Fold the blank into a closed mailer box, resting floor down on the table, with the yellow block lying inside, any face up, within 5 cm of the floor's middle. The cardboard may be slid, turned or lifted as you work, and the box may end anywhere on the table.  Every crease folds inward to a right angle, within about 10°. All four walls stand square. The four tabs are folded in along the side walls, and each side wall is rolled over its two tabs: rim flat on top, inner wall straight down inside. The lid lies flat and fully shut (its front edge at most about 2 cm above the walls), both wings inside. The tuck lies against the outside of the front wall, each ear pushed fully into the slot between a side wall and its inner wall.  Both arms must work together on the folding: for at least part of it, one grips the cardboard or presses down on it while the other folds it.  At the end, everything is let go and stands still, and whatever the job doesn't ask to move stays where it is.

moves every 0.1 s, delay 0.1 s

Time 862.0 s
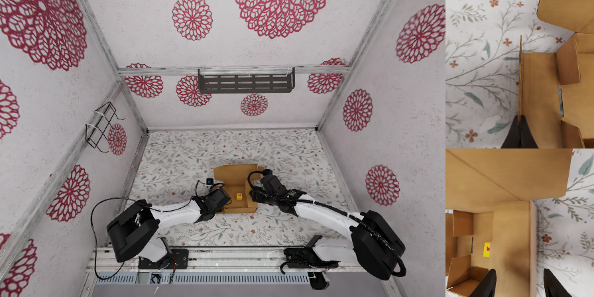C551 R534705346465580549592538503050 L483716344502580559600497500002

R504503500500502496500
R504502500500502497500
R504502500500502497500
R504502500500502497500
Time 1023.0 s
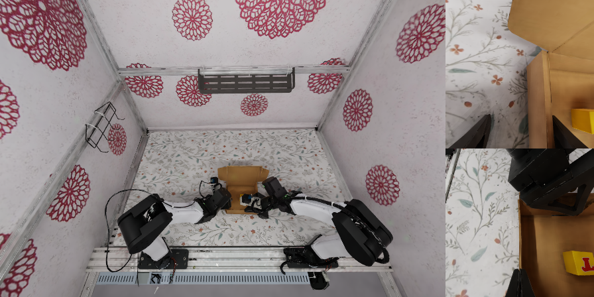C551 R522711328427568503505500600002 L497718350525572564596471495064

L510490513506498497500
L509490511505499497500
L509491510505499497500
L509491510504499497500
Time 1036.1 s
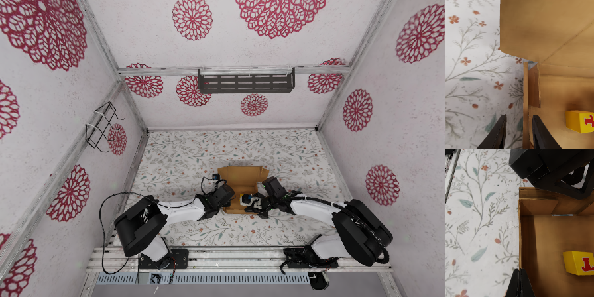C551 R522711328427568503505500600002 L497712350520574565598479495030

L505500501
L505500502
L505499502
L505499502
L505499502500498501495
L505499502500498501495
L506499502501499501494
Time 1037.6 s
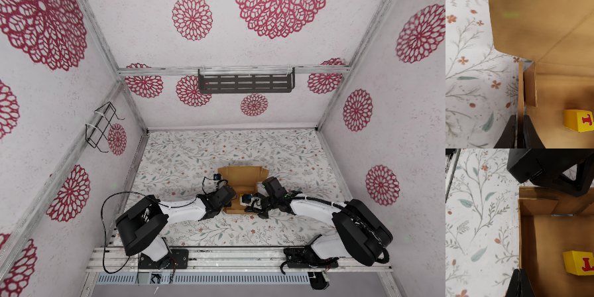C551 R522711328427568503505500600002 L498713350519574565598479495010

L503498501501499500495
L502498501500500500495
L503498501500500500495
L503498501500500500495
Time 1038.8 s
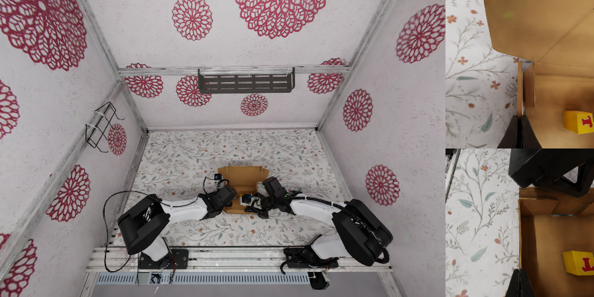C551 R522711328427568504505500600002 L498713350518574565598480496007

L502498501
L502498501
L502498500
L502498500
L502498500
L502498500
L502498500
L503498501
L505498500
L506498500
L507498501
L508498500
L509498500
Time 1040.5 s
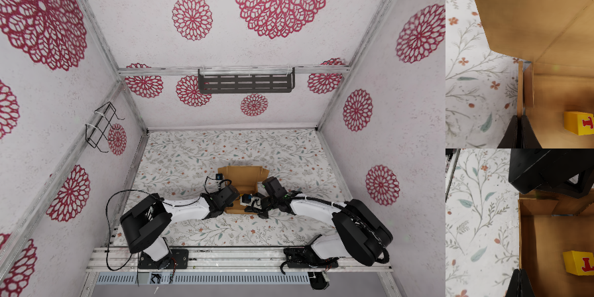C551 R522711328427568504505500600002 L499713350515574565599484496007

L512498500500501496500
L512498500500501495500
L511498500500501495500
L511498500500501494500
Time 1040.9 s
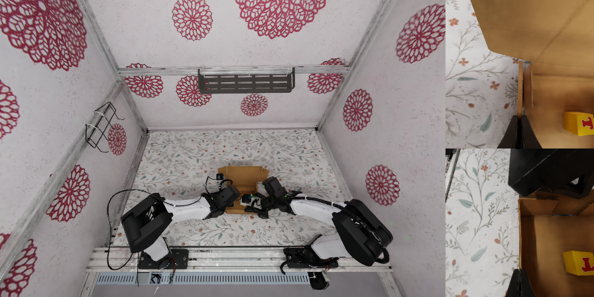C551 R522711328427568504505500600002 L499713350514574565599485497007

L511498500500501494500
L511499500500501494500
L511498500500501495500
L511498500500501495500
L511498500500501495500
L511498500500501494500
L511498500500501494500
L510499500500501495500
L510499500500502495500
L510498500500502495500
L510499500500502495500
L509499500500502495509
L507499500500502495500
L507499500500502495500
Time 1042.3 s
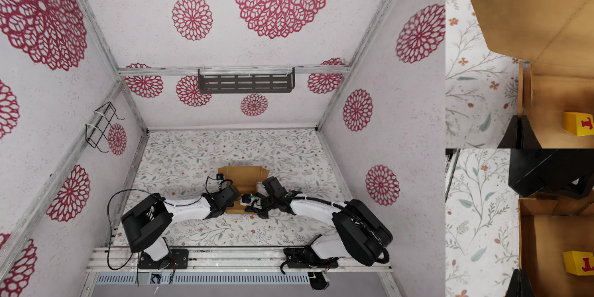C551 R522711328427568504505500600002 L499712350514574565599484497007

L506499500500501495500
L505499500500501496500
L505499501500501496500
L504499500500501497500
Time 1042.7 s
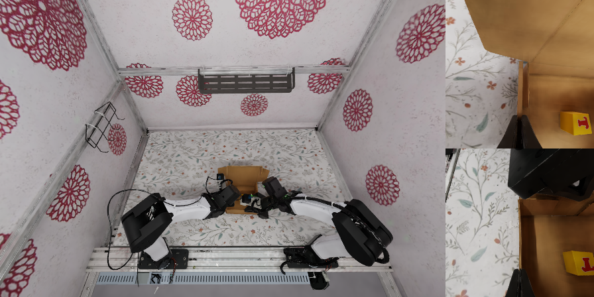C551 R522711328427568504505500600002 L500712350516574565598483496007

L504499500500501497500
L504499500500501497500
L504499500500501497500
L504499501500501497500
L504499501500501497500
L504499500500501497500
L503499500
L503499501
L503499501
L503500501
L503499501
L503499501
L503499501
L503499501
L503499501
L502500501
L502499501
L503499501
L505499500
L506499501
L507499501
L506499501
L506499501
L506499501
L506499501
L506499501
L506499501
L506499501
L505499500
L504499500
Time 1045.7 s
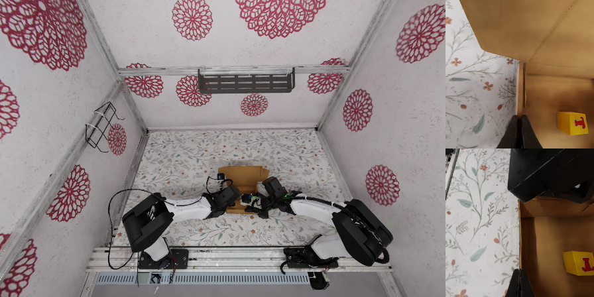C551 R522711328427568504505500600002 L501712351516574565598482496007

L503499500
L503499500
L503499500
L503499500
L503499500
L503499500
L503499500
L503499500
L503499500
L503499500
L499500500
L496500501
L494500501
L494500501
L495500500
L496500499
L495500499
L495500500
L495500500
L495500500
L495501499
L495500499
L495500499
L495501500
L495501500
L495500500
L495500499
L495500499
L495500500
L494501500
L495500500
L495500499
L495501499
L494501500
L494500500
L494501500
L494500499
L494500500
L494501500
L494500500
L494500499
L494500499
L495500500500501500536
L496500501500500500536
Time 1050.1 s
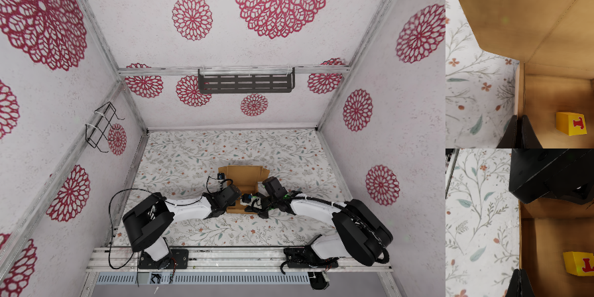C551 R522711328427568504505500600002 L503712351519573565598479495015

L489502500500499503520
R503500505 L481506499499498508500
R503500505 L478507499499497509500
R502500505 L477508499499497510500
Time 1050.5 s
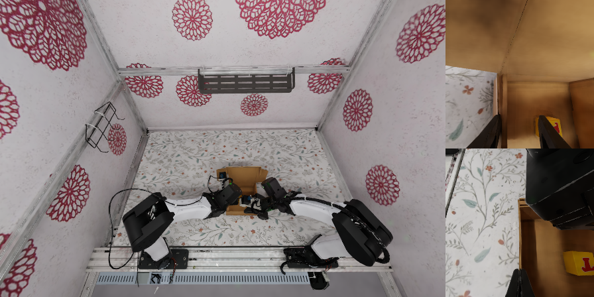C551 R521711326427568502502500600002 L507710351526571565596472493043

R502500504 L477508498499497510500
R502500505 L477508498499497510500
R502500505 L476508498499497510500
R502500505 L476509498499497511500
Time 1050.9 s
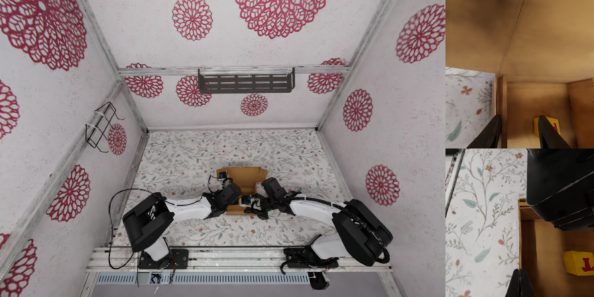C551 R521711326427568502502500600002 L507710352527571565595471493043

R502500504 L475509498499497511500
R502500505 L475509498499497511500
R502500504 L475509498499497511500
R502500504 L475509498499497511500
R502500504 L475509498499497511500
R502500504 L475509498499497511500
R502500504 L476509497499497511500
R502500504 L478509496498498510500
R501500504 L480509495498498509500
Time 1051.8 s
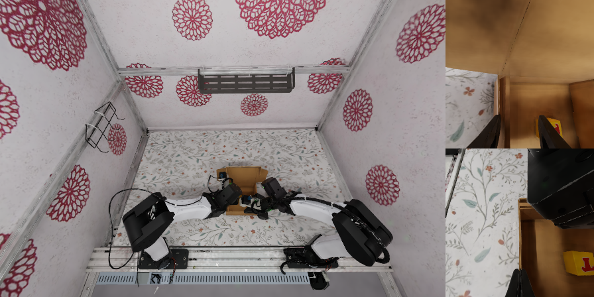C551 R521711326427568502502500600002 L506710352525571566596473493043

R501500503 L482508496498498508500
R501501502 L483507496498498507500
R501501502 L484507496498499507500
R501501502 L484507496498499506500
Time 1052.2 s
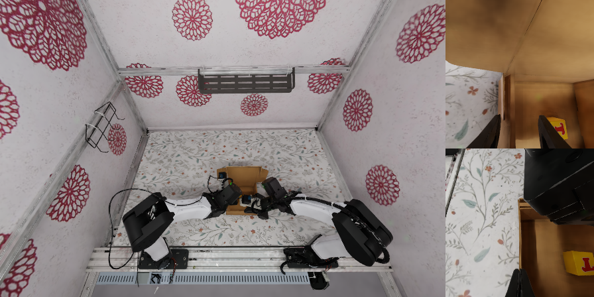C551 R521711327427568502503500600002 L506710352524571566596474493043

R501501502 L484507496498499506500
R501501502 L485507496498498506500
R501500502 L484507496498498506500
R501500502 L484507496498498506500
R500501502 L484507496498498506500
R500500502 L484507496498498506500
R500500502 L484507496498498506500
R500500502 L486506496498499505500
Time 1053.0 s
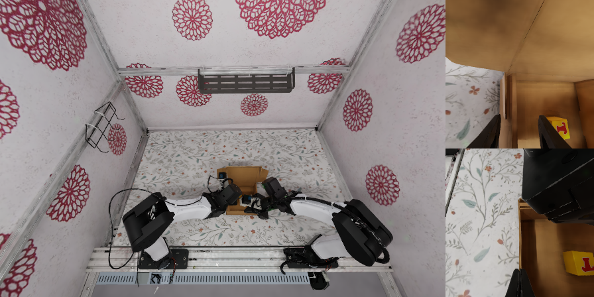C551 R521711327427568502503500600002 L505711351522572566597476494043

R500501502 L490504498499499504500
R500500502 L494501499
R500500502 L497500500
R500500502 L498500500
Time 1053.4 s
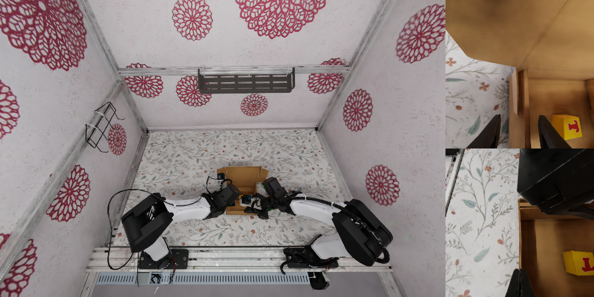C551 R521711327427568502503500600002 L502712351519573565598479495043

R500500502
R500500502
R500500501 L498503498
R500500500500500500500 L498507496500500502500
L498510494
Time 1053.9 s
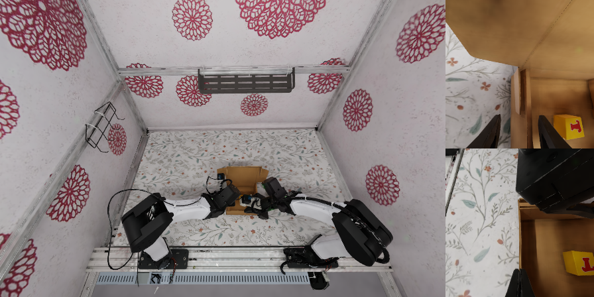C551 R521711327427568502503501600002 L501713351518574565598480495043

L501510494500500502500
L502509495
L502507497
L501507497
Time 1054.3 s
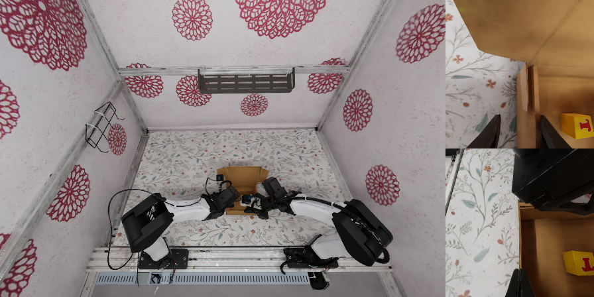C551 R521711327427568502503501600002 L500714350516574565598482496043

L500506498
L499506498
L498506498
L498505497
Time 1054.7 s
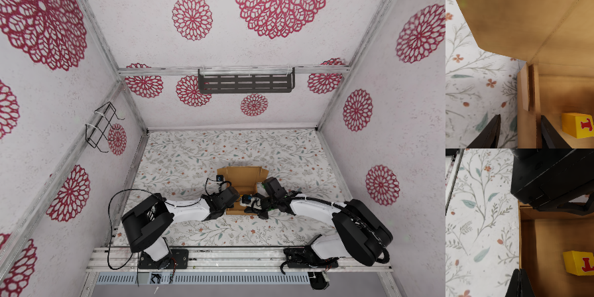C551 R521711327427568502503501600002 L500714350517574566598482495043

L498504497
L498503497
L498503497
L498502498
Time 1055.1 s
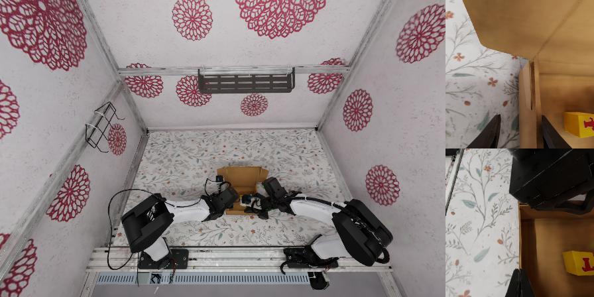C551 R521711327427568502503501600002 L499715349516574565598482496043

L498502498
L498501499
L498501499
L498501499
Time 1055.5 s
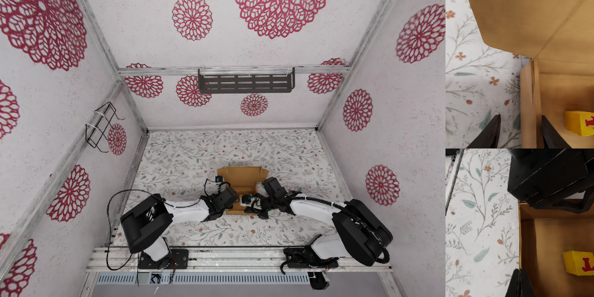C551 R521711327427568502503501600002 L499715349516574565598482495043

L497501499
L497501499
L498502499
L499502499
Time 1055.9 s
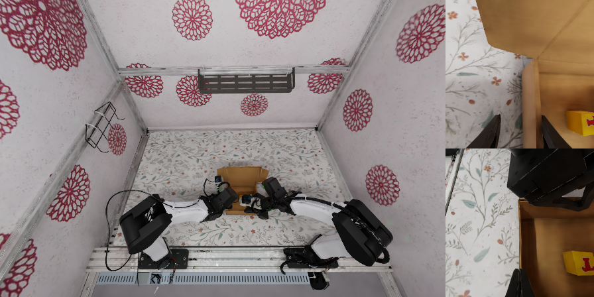C551 R521711327427568502503501600002 L498715349516574566598482496043

L500502499
L500502499
L500502499
hold
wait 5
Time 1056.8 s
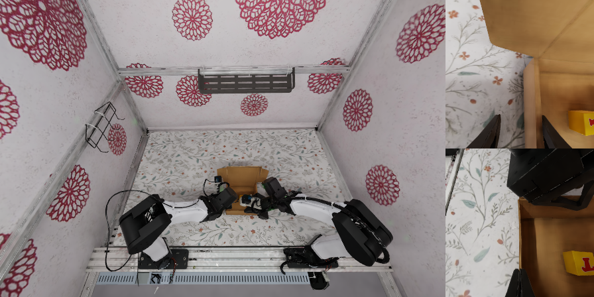C551 R521711327427568502503501600002 L498715349516574565598483495043

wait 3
L504499501
L507498501
L507498501
L508497501
L509497501
L509496501
L507492500
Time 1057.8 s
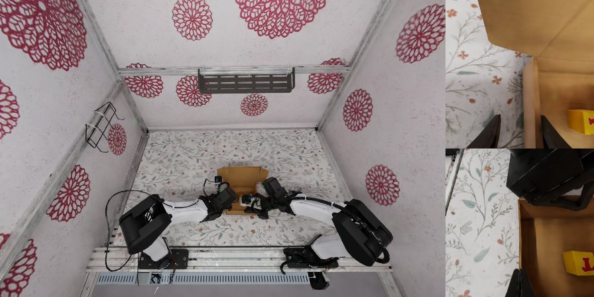C551 R521711327427568502503501600002 L498715349517574565598482495043

L505489497
L503485495
L503480494
L503478494
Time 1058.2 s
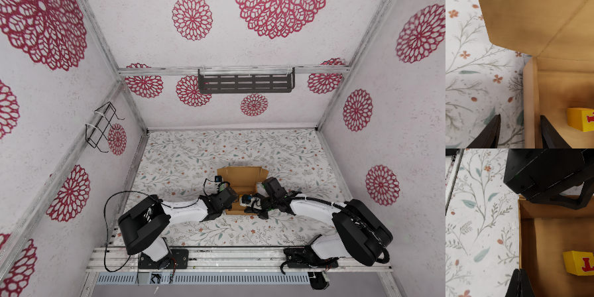C551 R521711327427568502503501600002 L497713348516575564598483495043

L502481494
L501485493
L502489495
L502489496
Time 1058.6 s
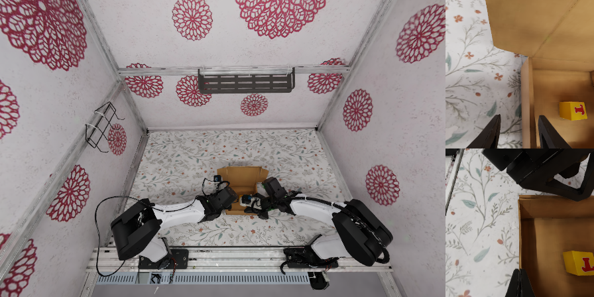C551 R521711327427568502503501600002 L497709346517575564598482495043

L502488497
L501485496
L502483496503499499500
L503486498503499499500
